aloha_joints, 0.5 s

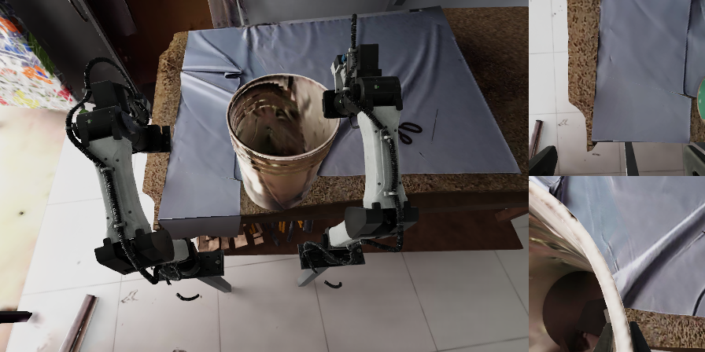R joints -2 83 107 -78 -6 -2, 331 -226 975, 59 8 -80, 5 -100 -6, 13. L joints 13 78 98 -84 5 12, 277 277 937, 46 1 -89, 0 -100 -1, 94. Camera -165 -7 1539, 47 -3 -88, -8 -100 -1
[0.220, 1.357, 1.714, -1.463, 0.089, 0.206, 1.00, -0.035, 1.450, 1.868, -1.355, -0.096, -0.036, 0.13]

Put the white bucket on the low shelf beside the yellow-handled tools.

[0.220, 1.357, 1.714, -1.463, 0.089, 0.206, 1.00, -0.042, 1.429, 1.959, -1.379, -0.167, 0.025, 0.01]
